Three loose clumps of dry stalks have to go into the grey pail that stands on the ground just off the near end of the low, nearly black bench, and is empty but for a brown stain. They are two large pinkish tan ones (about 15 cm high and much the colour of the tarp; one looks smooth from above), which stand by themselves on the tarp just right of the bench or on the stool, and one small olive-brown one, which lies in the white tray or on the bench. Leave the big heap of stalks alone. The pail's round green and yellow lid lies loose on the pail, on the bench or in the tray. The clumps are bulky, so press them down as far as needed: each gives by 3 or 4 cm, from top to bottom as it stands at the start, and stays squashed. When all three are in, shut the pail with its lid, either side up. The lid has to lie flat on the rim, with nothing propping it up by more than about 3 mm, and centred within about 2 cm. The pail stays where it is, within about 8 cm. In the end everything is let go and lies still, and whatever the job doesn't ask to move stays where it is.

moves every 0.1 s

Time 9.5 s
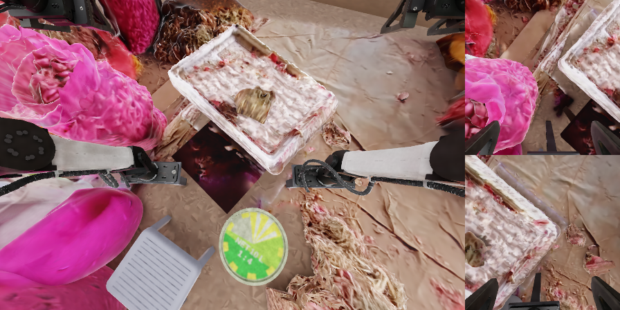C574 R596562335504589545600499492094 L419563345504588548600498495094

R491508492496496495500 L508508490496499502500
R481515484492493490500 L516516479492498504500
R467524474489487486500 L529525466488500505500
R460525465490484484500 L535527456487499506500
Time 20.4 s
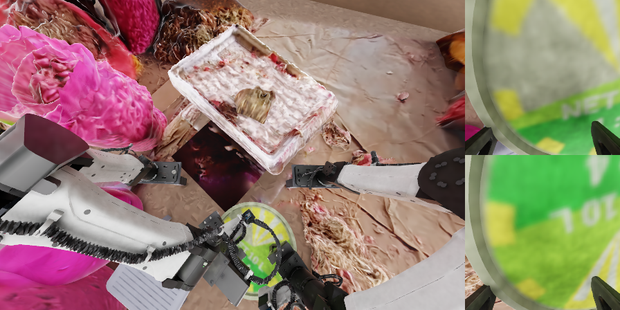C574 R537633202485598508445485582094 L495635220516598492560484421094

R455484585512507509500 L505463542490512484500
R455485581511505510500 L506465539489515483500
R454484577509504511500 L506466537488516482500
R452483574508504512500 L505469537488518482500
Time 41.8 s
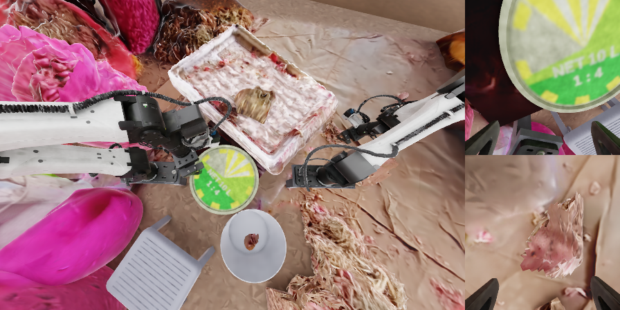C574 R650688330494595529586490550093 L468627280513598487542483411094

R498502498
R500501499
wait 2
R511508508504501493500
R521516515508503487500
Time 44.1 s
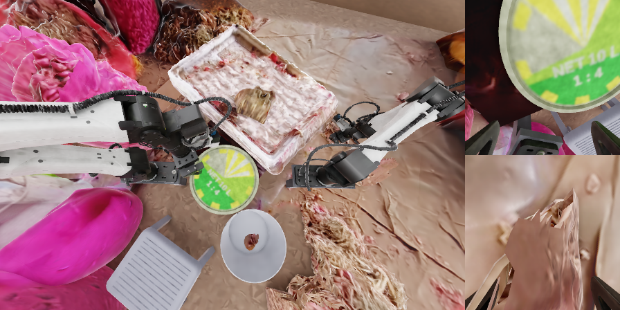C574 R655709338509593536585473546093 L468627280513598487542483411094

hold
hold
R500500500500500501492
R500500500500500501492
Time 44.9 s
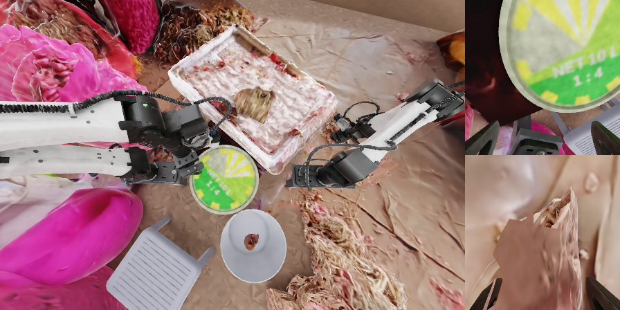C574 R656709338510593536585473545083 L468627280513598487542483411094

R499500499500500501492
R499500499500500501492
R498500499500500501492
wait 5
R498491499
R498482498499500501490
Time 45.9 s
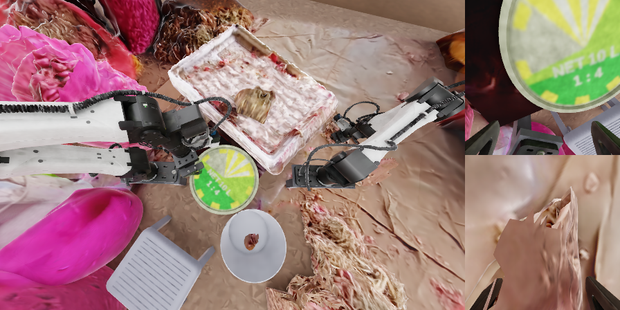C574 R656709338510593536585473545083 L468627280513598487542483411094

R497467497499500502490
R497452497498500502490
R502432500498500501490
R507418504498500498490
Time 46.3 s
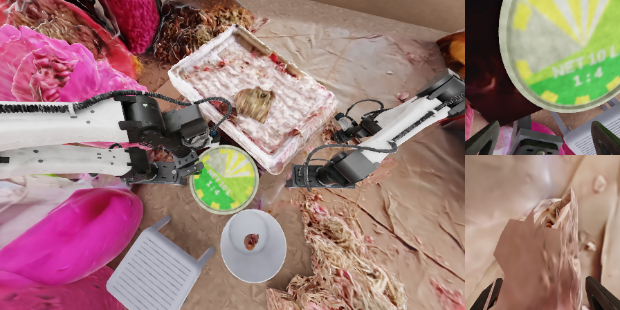C574 R651699334504595532586480546083 L468627280513598487542483411094

R506407504497500496490
R499405500494500496490
R488407494491500496490
R481410491489500496490
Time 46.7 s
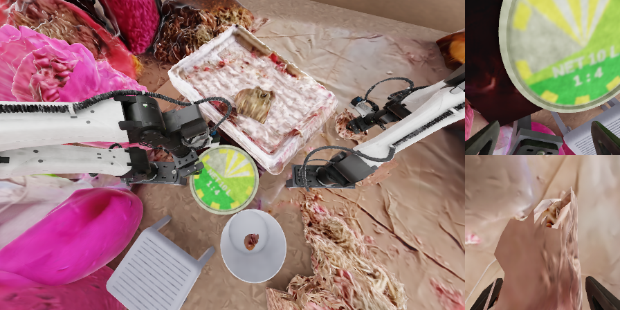C574 R652670337509595531585477547082 L468627280513598487542483411094

R476412487489501496490
R474413484489501495490
R471414481489502494490
R469415479489502493490
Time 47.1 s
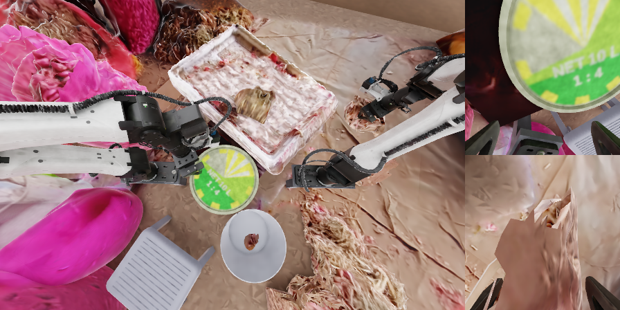C574 R646646337513596526583476550082 L468627280513598487542483411094

R465417477490502493490
R465417476491502493490
R464416477493502492490
R464414479495503490490
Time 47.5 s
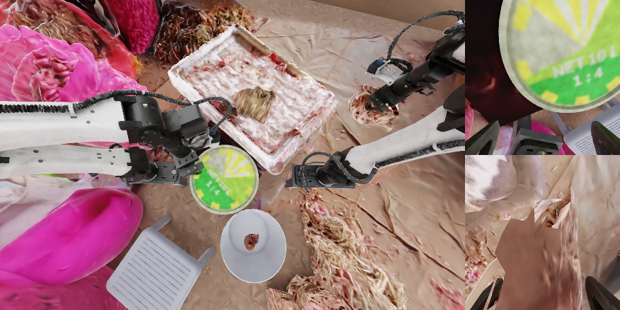C574 R632620332517597519581475553082 L468627280513598487542483411094

R458416479498503491490
R454419477499503492490
R447427475500503494490
R443433475502504496490
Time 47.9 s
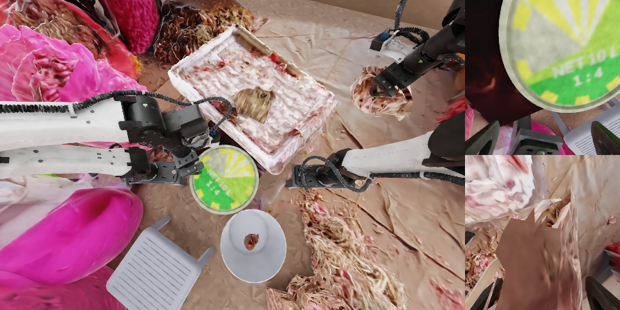C574 R615597331520596521578471555082 L468627280513598487542483411094

R437442474503504498490
R435448474505504501490
R433456473506504503490
R433461474507504505490
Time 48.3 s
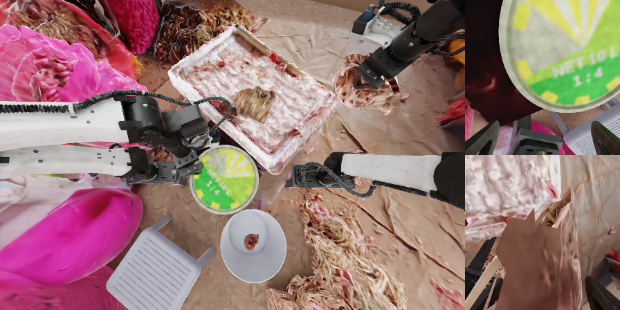C574 R590584326514596525576473560082 L468627280513598487542483411094

R432467473507504507490
R433470473508505509490
R434473470508505511490
R435475468509505512490
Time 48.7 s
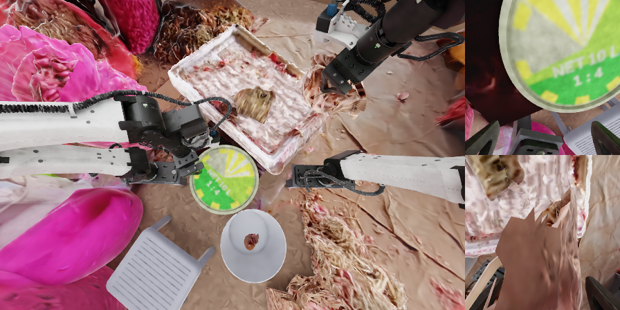C574 R562579318502596527573480565082 L468627280513598487542483411094

R438478463508504513490
R440481460508504514490
R449486451505504514490
R455489445503504514490
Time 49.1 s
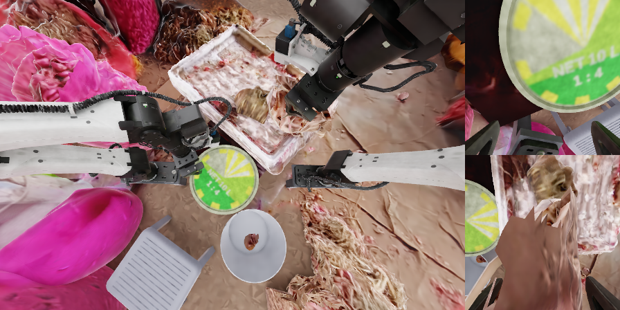C574 R539577301489596525568489573082 L468627280513598487542483411094

R468493438500503513490
R478498433497502511490
R489501429495500510490
R495502428493499508490
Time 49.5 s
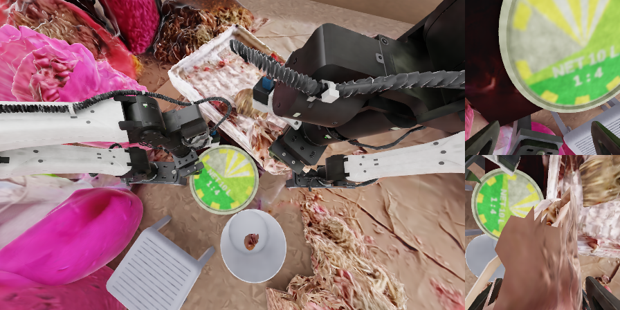C574 R529578279480596517561498579082 L468627280513598487542483411094

R495504427493496508490
R492505426492494508490
R489513425493492507490
R482519423493491507490
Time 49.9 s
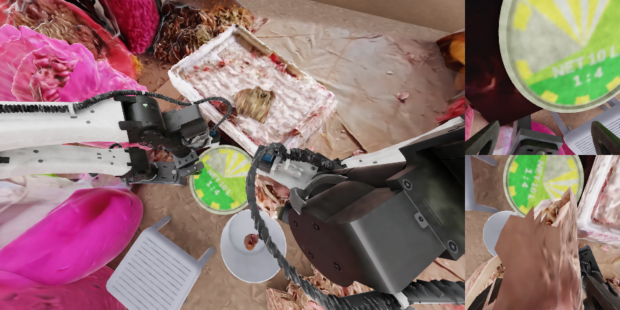C574 R528583249478597506546505589082 L468627280513598487542483411094

R478528423493490507490
R477532423493490508490
R477537426495490508490
R477540426496489509490
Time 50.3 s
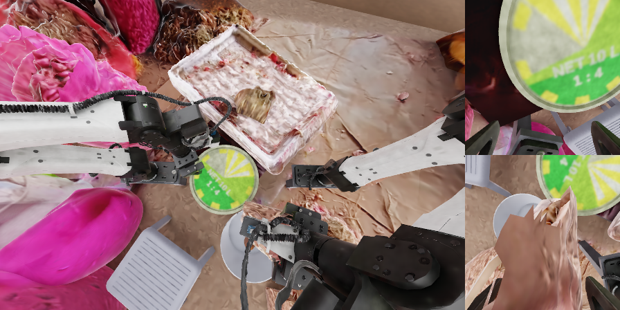C574 R526597225479598501531506595082 L468627280513598487542483411094

R477544435497489509490
R478546443499490509490
R478544455501492509490
R478543463502493510490
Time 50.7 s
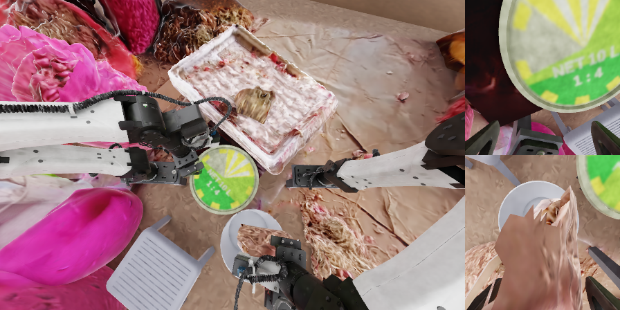C574 R524613210481598500521504598082 L468627280513598487542483411094

R478538475504494510490
R478535484505495510490
R480527491506496510490
R483523495506496509490
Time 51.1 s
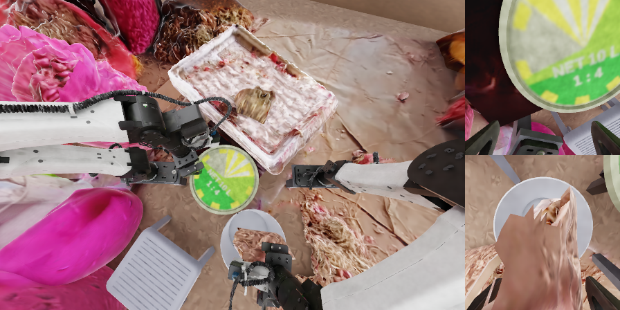C574 R521628204481598504517499599082 L468627280513598487542483411094

R487512498505496509490
R488503499504497508490
R489497501503497508490
R489495501503497508490
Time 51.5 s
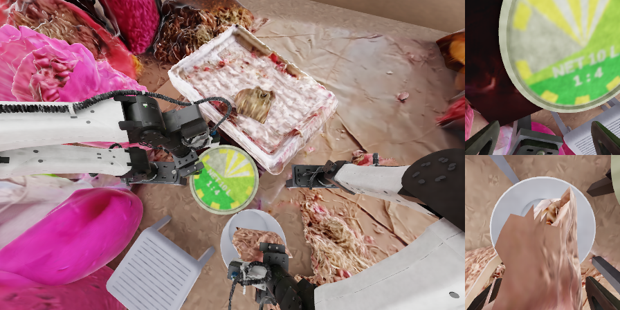C574 R521631204481598505516498599082 L468627280513598487542483411094

R489495501503497508490
R490496501503498508490
R491496501502498507490
R493497501502499505490
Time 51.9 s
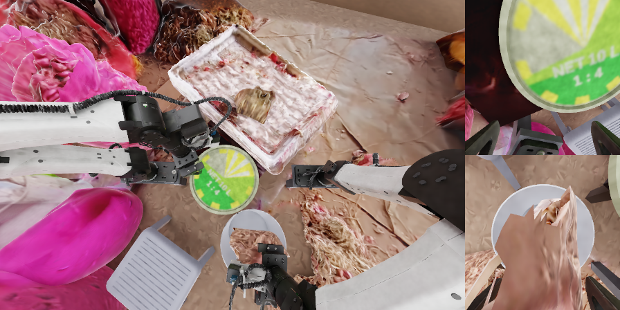C574 R519631204477597506514497599082 L468627280513598487542483411094

R496498502501499503490
R499498502
hold
hold
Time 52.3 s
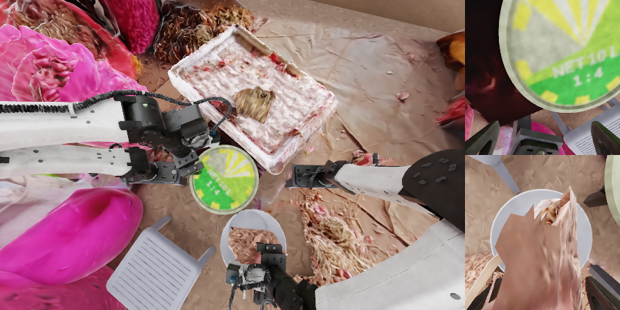C574 R518630204474596508513496599082 L468627280513598487542483411094

hold
hold
hold
hold
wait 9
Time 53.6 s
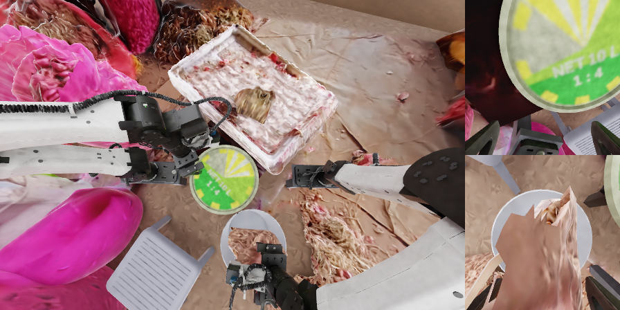C574 R518630204474596507513496599082 L468627280513598487542483411094

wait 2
R495514488497500501490
R490527476495500503490
R490547477495500503490
R492566483497501502490
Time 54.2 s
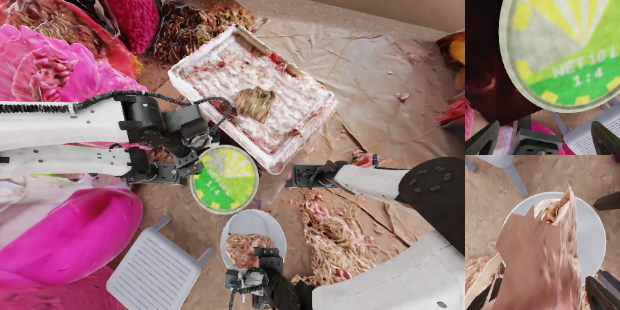C574 R516636200471596503511500599082 L468627280513598487542483411094

R496577493
R496578495
R494576493498502501490
R493576492497502502490
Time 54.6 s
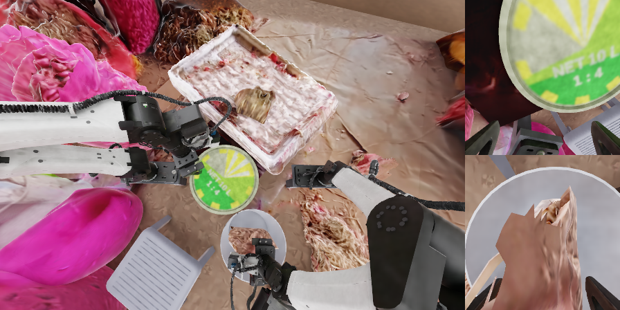C574 R517659201473596506512497599082 L468627280513598487542483411094

R495575494498502501490
R498574498
R499569500
R498565499498502501490
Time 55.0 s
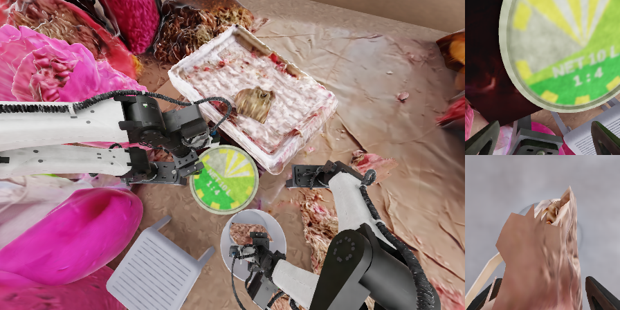C574 R518678201474596507512496599082 L468627280513598487542483411094

R497558497498502501490
R496553495
R494545493498502501490
R495541495
